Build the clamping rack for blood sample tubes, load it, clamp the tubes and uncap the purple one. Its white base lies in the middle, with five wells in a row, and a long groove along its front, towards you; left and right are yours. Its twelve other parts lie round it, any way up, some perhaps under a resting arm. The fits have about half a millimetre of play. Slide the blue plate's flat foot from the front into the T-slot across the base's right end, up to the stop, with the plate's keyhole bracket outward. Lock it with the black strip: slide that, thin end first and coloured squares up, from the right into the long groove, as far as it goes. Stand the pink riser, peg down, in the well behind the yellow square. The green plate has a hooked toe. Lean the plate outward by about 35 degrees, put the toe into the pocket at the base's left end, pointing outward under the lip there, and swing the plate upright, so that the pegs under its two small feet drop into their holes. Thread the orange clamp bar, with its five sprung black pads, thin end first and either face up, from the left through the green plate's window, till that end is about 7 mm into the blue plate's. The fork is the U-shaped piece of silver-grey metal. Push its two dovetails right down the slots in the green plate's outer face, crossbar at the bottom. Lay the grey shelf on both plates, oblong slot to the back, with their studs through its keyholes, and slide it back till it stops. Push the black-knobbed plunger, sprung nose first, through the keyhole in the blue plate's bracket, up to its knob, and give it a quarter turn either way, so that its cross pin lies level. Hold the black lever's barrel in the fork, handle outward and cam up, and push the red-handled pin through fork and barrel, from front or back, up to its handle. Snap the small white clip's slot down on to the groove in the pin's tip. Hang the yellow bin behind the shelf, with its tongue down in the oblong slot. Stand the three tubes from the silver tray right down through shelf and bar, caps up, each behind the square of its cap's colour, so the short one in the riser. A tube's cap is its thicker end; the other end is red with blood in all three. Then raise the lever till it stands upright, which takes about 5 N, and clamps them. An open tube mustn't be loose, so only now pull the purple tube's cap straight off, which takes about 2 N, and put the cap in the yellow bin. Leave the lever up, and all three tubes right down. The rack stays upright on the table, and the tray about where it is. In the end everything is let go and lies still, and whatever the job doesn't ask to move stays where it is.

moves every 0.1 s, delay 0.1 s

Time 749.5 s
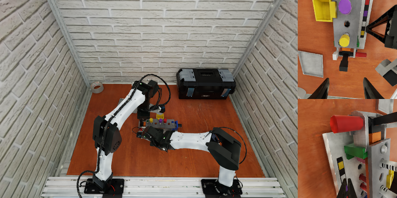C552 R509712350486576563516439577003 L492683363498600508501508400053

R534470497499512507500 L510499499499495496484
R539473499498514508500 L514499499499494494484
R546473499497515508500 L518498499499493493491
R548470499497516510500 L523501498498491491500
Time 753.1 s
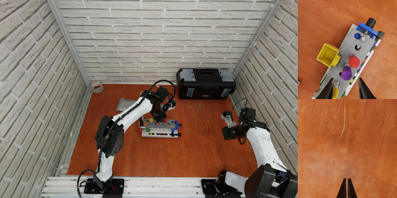C552 R609696343494594533599501517003 L518691364530594515547499411038

R504490503504499499500 L501499499
R501490503504499499500
R501490502504499499500
R502490502504499498500
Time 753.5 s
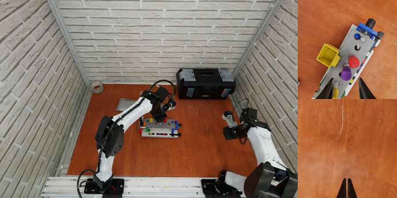C552 R610696343493594533599501516003 L518691364530594515547499412038

R502490502504499498500
R502490502504499498500
R502490502504499498500
R502490502504499498500
R502491502504499498500
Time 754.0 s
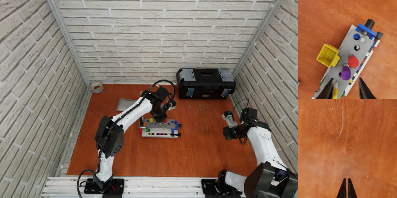C552 R610696343493594533599501516003 L519691364530594515546499411038

R501492501503500499500
R500495500
R500497500
hold
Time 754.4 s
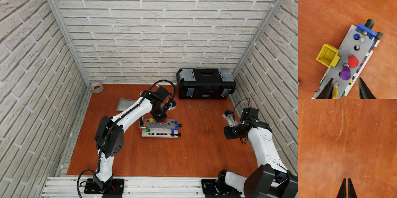C552 R610694343494594535599500517003 L519691364530594515546499411038

hold
hold
R500498500
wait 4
L500503501
L500506501
L500511500
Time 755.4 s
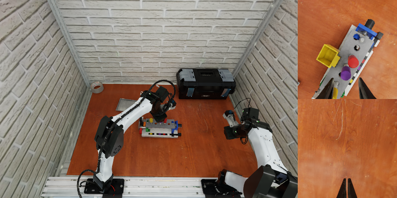C552 R610694343494593536599500517003 L519691364530594515546499411038

L500513500
L501510501
L502506503
L502505503
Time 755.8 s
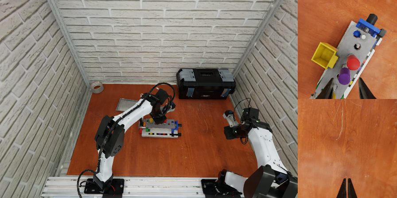C552 R610694343494593536599500517003 L518695364530594514546499411038

L502508502
L501508501
L501506502
L502506502
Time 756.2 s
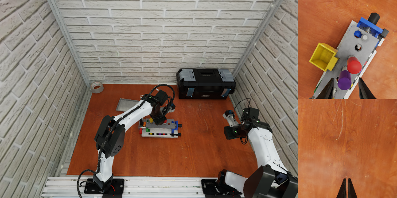C552 R610694343494593536599500517003 L518698364530594515546499411038

L501504502
L501503502
L501501501
hold
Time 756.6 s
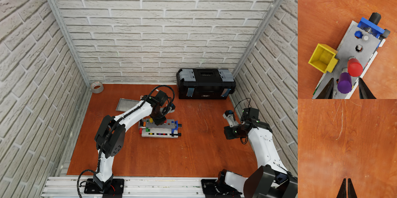C552 R610694343494593536599500517003 L519699364530594515546499411038

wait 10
L500502501
L500502502
L500502502
L500502502
L500502502
L500502502
L500502502
L500502502
L500502502
L500502502
L500502502
L500502502
L500502501
L500502501
L500502501
L500502501
L501502500
L501502500
L501502500
hold
hold
hold
hold
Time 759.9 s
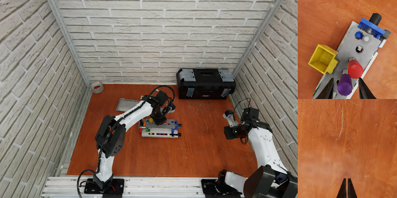C552 R610694343494593536599500517003 L519699364530594515546499411038

hold
hold
L500499501500500499461
L500499501500500499461
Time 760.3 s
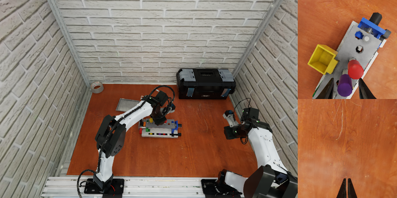C552 R610694343494593536599500517003 L519700364530594515546499411029

L500499500500500499481
L501499499500500499481
L501499499500500499481
L501498499
L501498499
L501496499
L501493499
L500490499
L500487499
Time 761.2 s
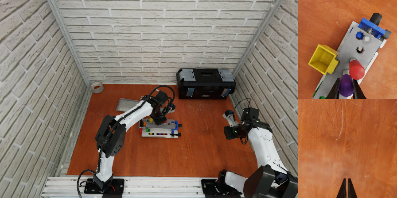C552 R610694343494593536599500517003 L519699364530594515547499411020

L500484499
L501480499
L501479499
L500481498
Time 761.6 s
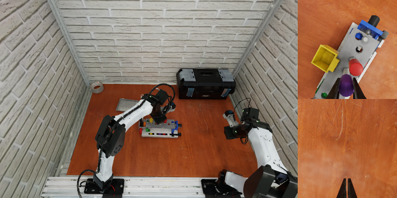C552 R610694343494593536599500517003 L519696365531594515547499411020

L498486497
L496491494
L496493494
L496495495
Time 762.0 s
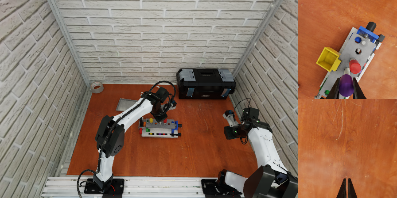C552 R610694343494593536599500517003 L520693365532593516546500411020

L497495496
L497495496
L498495496
L497496496
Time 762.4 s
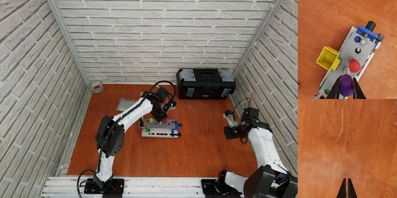C552 R610694343494593536599500517003 L520692365531594516546499411020

L497495497
L497496497
L498496496
L498496496
L498496497
L497496497
L497496497
L498496496
L498496496
L498496496
L497496497
L497496497
L497496497
L498495497
L498495498
L498495498
L499495498
L499496497
L499496498
L498497501
L498497504
L499499510
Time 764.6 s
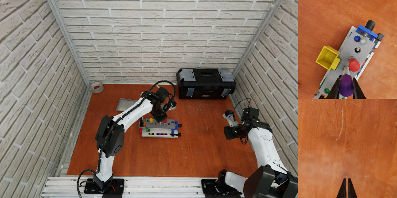C552 R610694343494593536599500517003 L520692365531594516546499411020

L499504516
L498510523
L497513524498501503490
L497510517499501503490
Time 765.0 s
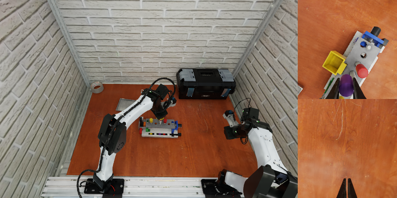C552 R610694343494593536599500517003 L520692371532593517548499412020

L497510512499502502490
L496511508499502502490
L497511510
L497513508
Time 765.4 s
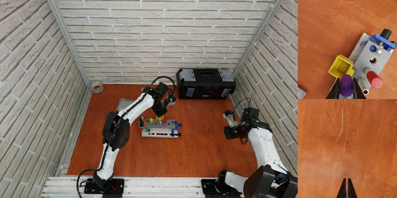C552 R610694343494593536599500517003 L520695376531594516547499412020

L498513506
L499511504
L500511504
L499513503
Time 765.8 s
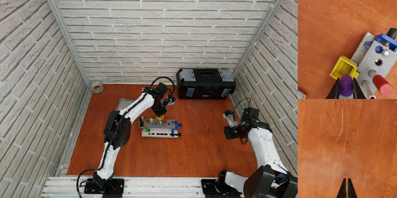C552 R610694343494593536599500517003 L520698377531594516547499412020

L498516502
L497516500
L497514500
L497511500
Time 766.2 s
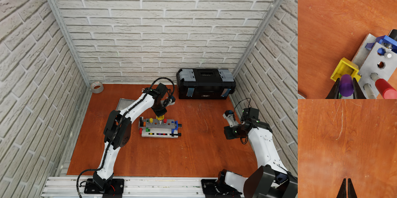C552 R610694343494593536599500517003 L521699378531594516547500412020

L497510500
L496510499
L496510499
L496510499
L496509498
L496509498
L496510499
L497509498
L496509498
L496509498
L496509498
L496510498
L496510498
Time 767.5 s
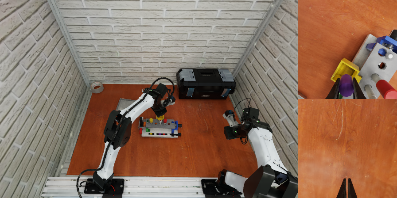C552 R610694343494593536599500517003 L521700378531594517547500412020

L497508499
L498505500
L498505500
L498505500
L498505500
L498505500
L499505500
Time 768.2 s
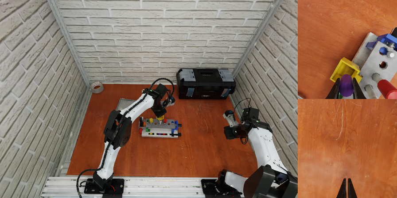C552 R610694343494593536599500517003 L520701378531594516547500412020

L499504499
L500503499
L500502499
hold
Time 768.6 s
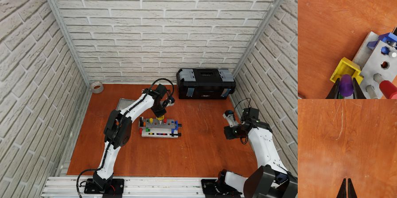C552 R610694343494593536599500517003 L520702378530594515546499411019

hold
L499505499
L499508499
L499512500
L499511501
L500510502
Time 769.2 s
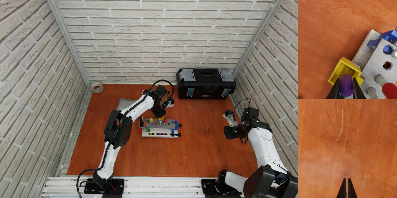C552 R610694343494593536599500517003 L520704378530594515546499411019

L500509502
L501506502
L500507501
L500508501
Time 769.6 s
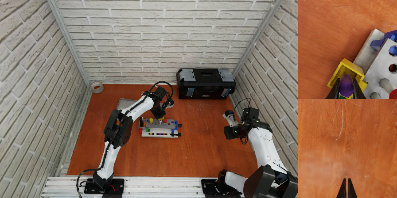C552 R610694343494593536599500517003 L519707378530594515546499411019

L499508500500500501490
L499507499
L499505498
L499504497
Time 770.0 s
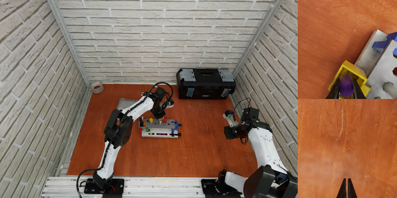C552 R610694343494593536599500517003 L520708379531594516547500411019

L498504497
L498504497
L498504497
L498503497
L498503497
L498503497
L498503497
L498503497
L498503497
L498503497
L498503497
L498503497
L498503497
L498503498
L497503498
L497503498
L497503498
L497503498
L497503498
L498503498
L498503498
L498503498
L497503498499499502514
L497503498499499502508
L497503498499499501506
L497505497
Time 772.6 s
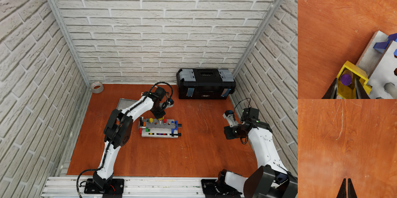C552 R610694343494593536599500517003 L520708380531593518547501412027

L497505496498499502500
L497505496498499502500
L497502496
L497500496
L497493496
L497486497498499501500
L498476497
L500468498500500500500
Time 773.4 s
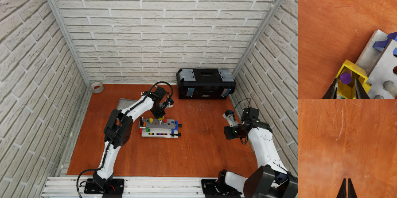C552 R610694343494593536599500517003 L519707379530594516547500412027

L501463500
L501460502
L493461503502498498500
L485464504502496498500
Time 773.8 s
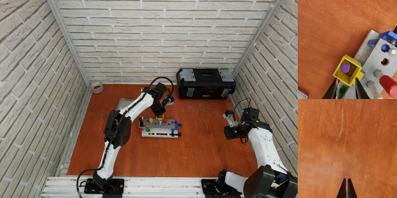C552 R610694343494593536599500517003 L519699379529594515547500412027

L472469504502494498500
L463466508503491497500
L464463508505491496500
L463461505506491495500
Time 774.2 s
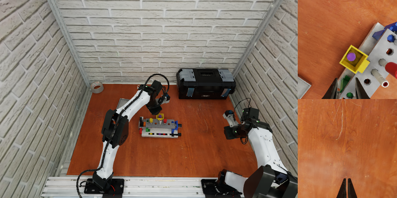C552 R610694343494593536599500517003 L510697379526596513552498415027

L463464503507492495500
L460467502506491496500
L472470504507493495500
L473471504507493495500
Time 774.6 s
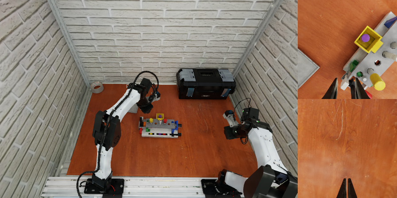C552 R610694343494593536599500517003 L496693379524596515561497420027

L470472500507493495500
L464472500508491495500
L473470502509493495500
L473470502510493495500
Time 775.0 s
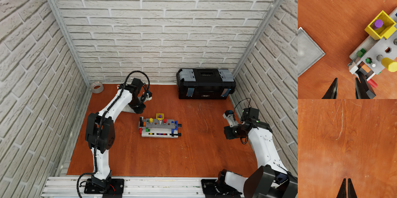C552 R610694343494593536599500517003 L485692378522596516568497426027

L472473500509493495500
L465476496508491496500
L474475500509493496500
L474475498510492496500
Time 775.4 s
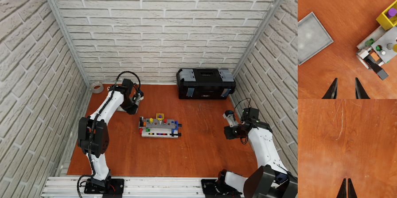C552 R610694343494593536599500517003 L474691375521596518574497433027

L473477495510492496500
L466479490509490497500
L474478497509492497500
L475479496510492497500
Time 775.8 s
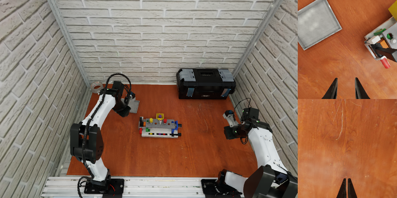C552 R610694343494593536599500517003 L463690371519596521580497441027

L474483492509492497500
L468485485509490497500
L475482492509492498500
L478482492510492498500
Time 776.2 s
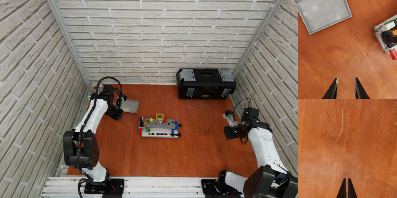C552 R610694343494593536599500517003 L453691365517596523586497449027

L477486489510492498500
L471491481509490498500
L477487489509492499500
L481487490510492499500
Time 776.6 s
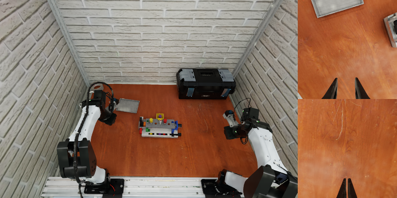C552 R610694343494593536599500517003 L444692358515596525591497459027

L481491487510491499500
L478495480509490499500
L480491487509491500500
L485489493510493500500
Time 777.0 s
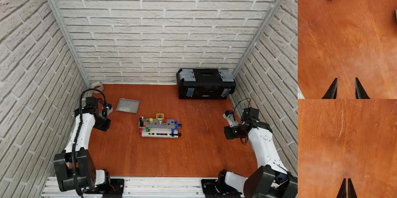C552 R610694343494593536599500517003 L437694350512595527595497469027

L489491496509495500500
L489493494509495500500
L490491496509495500500
L492490498509496501500
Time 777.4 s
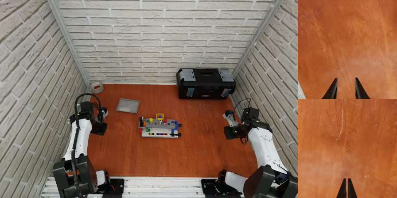C552 R610694343494593536599500517003 L433696345510595528597497476027

L494488502509497501500
L495489502509498501500
L495489502509498501500
L495490501508498501500
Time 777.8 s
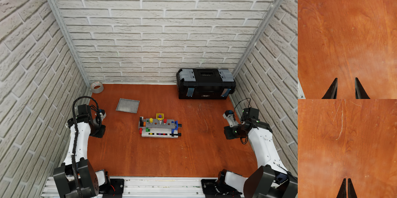C552 R610694343494593536599500517003 L431697342509595529598497479027

L495489502508498501500
L496489504508498501500
L497489505508499501500
L498487507509500501500
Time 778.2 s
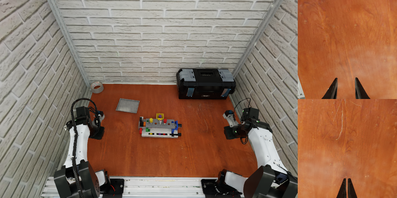C552 R610694343494593536599500517003 L430698340508595529598497482027

L498487508509500501500
L499487509509500501500
L500487509508500501500
L500487509508500501500
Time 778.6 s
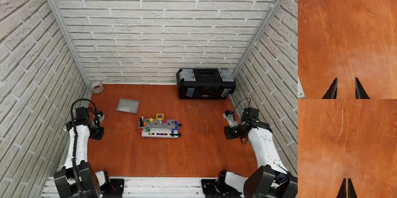C552 R610694343494593536599500517003 L430698340508595530598497482027

L500487508508500500500
L499487508508500501500
L500487508508500501500
L500487508508500501500
L499487508508500501500
L499487508508500501500
L499487508508500501500
L500487508508500501500
L499487508508500501500
L500488508507500500500
L500490507506500500500
L500491507506500500500
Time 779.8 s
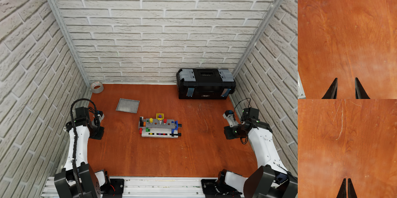C552 R610694343494593536599500517003 L430697341508594532598498482027

L499491507506500500500
L499491506505500500500
L499491506505500500500
L499491506505500501500
L499491506505500501500
L500491506505500501500
L499491506505500501500
L505490508505500501500
L511490509504500501500
L524488513503501501480
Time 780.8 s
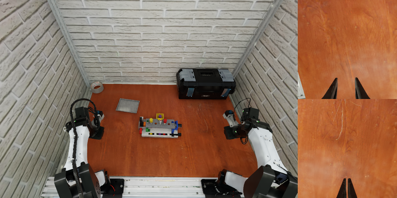C552 R610694343494593536599500517003 L431697341508594532598498481027

L533486516502500502480
L524485515502498502490
L523484516501496502500
L526485516500495502500
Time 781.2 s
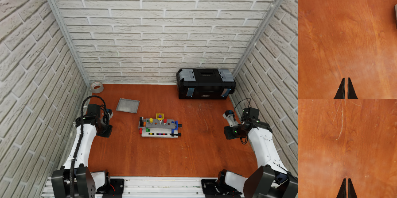C552 R610694343494593536599500517003 L441696344510595531597498475004

L536485516499496502500
L539485517499496501500
L537484517499494502500
L536485517499494502500
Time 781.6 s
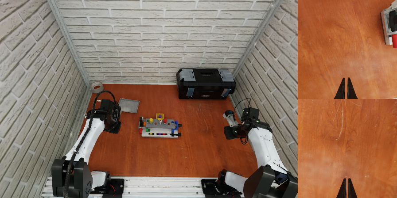C552 R610694343494593536599500517003 L454694348510596527596498472003

L523487512500494502500
L523487512500494501500
L527486512499495502500
L537485516499496502500
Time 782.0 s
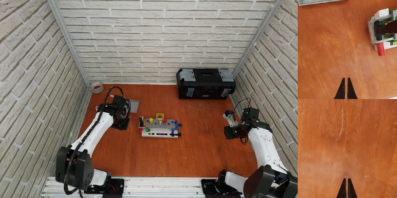C552 R610694343494593536599500517003 L464692351508597523596498473003

L528487512500497501500
L525488511500496501500
L527487511499496502500
L536485516499497502500
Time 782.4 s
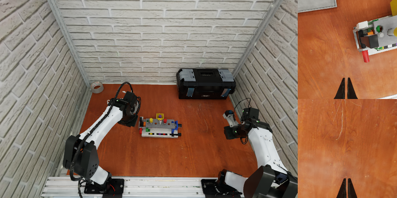C552 R610694343494593536599500517003 L474690354508598520596498472003

L528489511
L525490509499497502500
L527489508499497502500
L535486513499498502500
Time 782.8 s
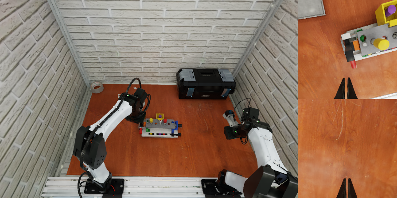C552 R610694343494593536599500517003 L485689358507598517596498471003

L528490509
L521494507499497502500
L517496505498497503500
L519495506499497502500
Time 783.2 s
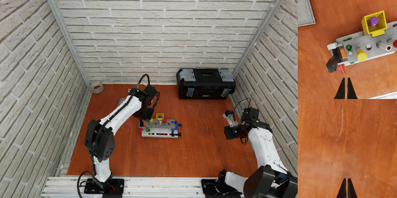C552 R610694343494593536599500517003 L495687361507599515595498469003

L520496506500498502500
L511496503
L508497504
L506498504501498502500
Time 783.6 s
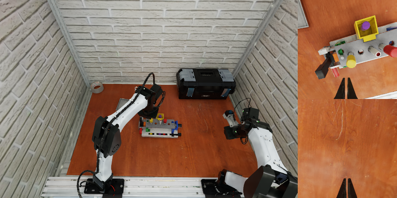C552 R610694343494593536599500517003 L500688362506599513595498469003

L508500505
L508500505
L507499504
L505499504
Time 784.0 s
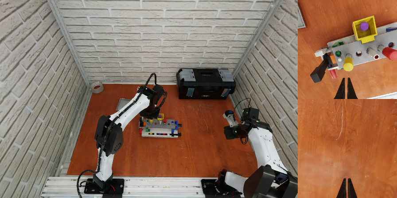C552 R610694343494593536599500517003 L502690363506599511595498469003

L503501505502498501500
L502501505502498501500
L502500505503498501500
L502499505503498500500
